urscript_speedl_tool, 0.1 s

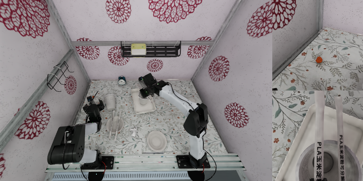R 56 628 498, -30 82 49, 85 -1 53, 8. L -341 674 433, -45 24 86, 89 1 46, 91. Camera 800, 0 77 64, 100 0 0

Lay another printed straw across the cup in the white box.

speedl(in_tool([-0.032, 0.004, 0.024, -0.04, -0.07, 0.00]), a=5) # right
rq_move(246) # right
speedl(in_tool([0.000, 0.000, 0.000, 0.00, 0.00, 0.00]), a=5) # left
rq_move(0) # left
